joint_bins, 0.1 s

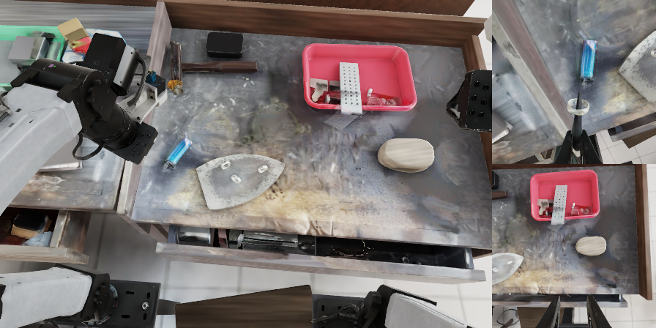R joints -13 76 97 -84 -7 -11, 273 -293 309, 47 2 -88, -1 -100 -3, 28. L joints -11 81 63 -62 1 14, 267 197 125, 17 -4 -98, -42 -91 -3, 9. Camera -1 -10 705, 40 1 -92, 7 -100 1

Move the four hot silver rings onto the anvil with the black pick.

128 128 128 128 128 128 77 118 129 127 130 129 132 0
